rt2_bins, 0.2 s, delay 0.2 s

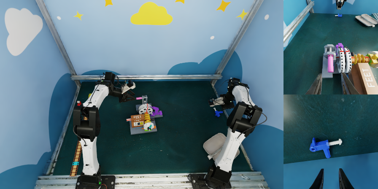R 443 -520 73, 10 -16 -98, 99 -4 11, 27. L 454 109 186, 11 -86 -50, -99 -12 0, 34. Camera -112 78 906, 63 -3 -78, -2 -100 2

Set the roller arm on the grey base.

0 128 126 128 125 131 135 179 128 128 128 128 128 128 159
